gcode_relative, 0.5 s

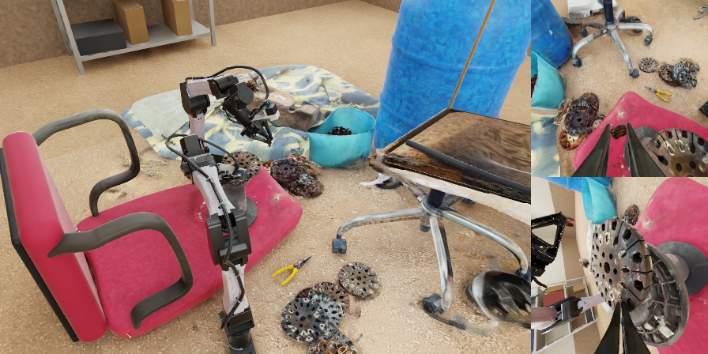R 59 4 327, 56 61 -56, -27 -51 -82, 0. L 231 72 373, 63 -39 -67, -57 -82 -5, 19. Camera -88 -1002 1112, 21 75 -63, 96 -27 0

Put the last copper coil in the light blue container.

T1 G91 G1 X7.0 Y-2.9 Z20.4 A2.8 B0.2 C3.1 S0.0
T2 G91 G1 X53.4 Y48.4 Z-1.5 A-1.5 B-1.1 C8.9 S0.0
